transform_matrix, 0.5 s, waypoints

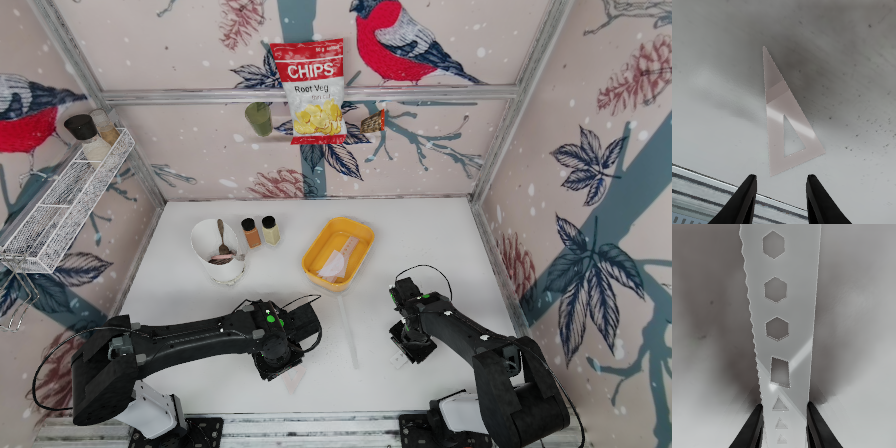R 180 -248 13, 1 0 -100, -81 -59 -1, 31. L 132 67 61, 2 -2 -100, 49 -87 2, 35. Camera -130 -65 892, 65 0 -76, -1 -100 -1
right matrix: 0.592 -0.806 0.013 0.180 -0.806 -0.592 0.005 -0.248 0.003 -0.013 -1.000 0.013; gripper: 0.031
left matrix: 0.872 0.489 0.023 0.132 0.490 -0.872 -0.015 0.067 0.013 0.024 -1.000 0.061; gripper: 0.035

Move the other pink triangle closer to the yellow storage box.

right matrix: 0.585 -0.811 -0.002 0.179 -0.811 -0.585 -0.006 -0.249 0.003 0.005 -1.000 0.041; gripper: 0.000
left matrix: 0.872 0.490 0.002 0.125 0.490 -0.872 -0.003 0.072 0.000 0.004 -1.000 0.061; gripper: 0.036
